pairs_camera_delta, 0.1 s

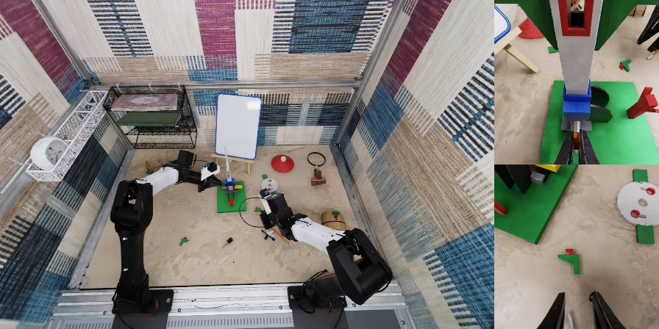R 81 209 928, -29 5 96, 89 -37 29, 24. L -128 85 989, 86 25 44, 9 78 -62, 7. Camera 902, -1 -62 -78

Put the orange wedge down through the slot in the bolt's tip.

R: position x=+0 y=+0 z=+0 | L: position x=+2 y=+1 z=+1 rotation rx=-0.4 ry=+0.1 rz=+0.0 grip=-7
